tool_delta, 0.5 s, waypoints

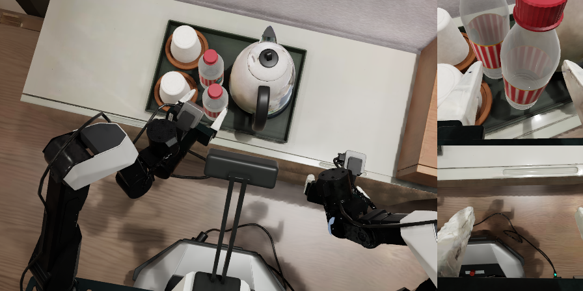R 260 1216 106, 12 87 48, 97 1 -25, 99. L -26 1175 279, 49 39 78, 85 -1 -53, 77. Camera 1596, 0 99 16, 100 0 0

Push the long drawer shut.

R491501498500497497501 L482484430499482502515
